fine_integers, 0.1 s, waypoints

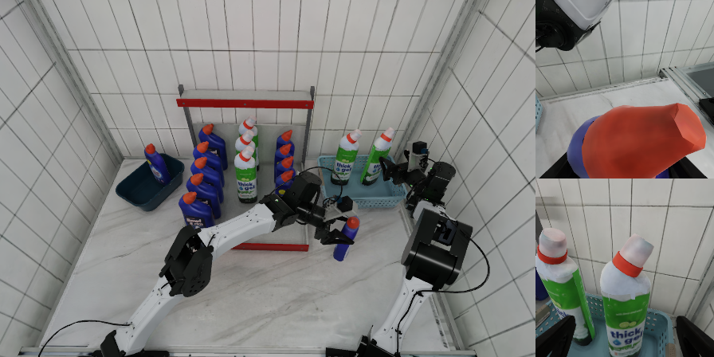R 566 -469 207, 95 31 -7, 31 -95 0, 91. L 298 -280 190, -24 -91 -33, -97 26 -1, 65. Camera -116 -57 900, 65 1 -76, 1 -100 0
56567,-46858,20705,-21286,-3412,-19842,9058,29779,-28041,18966,12224,-16012,8792,6508

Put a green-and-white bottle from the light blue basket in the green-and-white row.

59560,-45838,20705,-21256,-3385,-19865,9186,30769,-26534,19966,14001,-14993,9781,2488
